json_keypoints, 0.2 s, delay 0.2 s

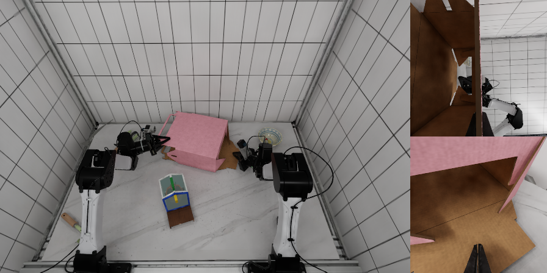R 502 -205 32, 66 64 -39, 72 -69 7, 0. L 524 122 124, 31 -95 0, -2 0 100, 3. Camera -130 -64 898, 66 1 -75, 0 -100 -1
{"right": {"points": [423.4, -282.0, 78.7, 495.1, -198.0, 30.8, 509.5, -211.8, 32.3]}, "left": {"points": [486.5, 235.8, 123.6, 523.5, 121.7, 135.7, 524.0, 121.7, 112.7]}}

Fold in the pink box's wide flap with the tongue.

{"right": {"points": [429.3, -281.2, 95.9, 502.6, -194.5, 55.6, 517.2, -207.9, 58.2]}, "left": {"points": [486.5, 235.8, 123.6, 523.6, 121.7, 134.2, 524.0, 121.7, 114.2]}}
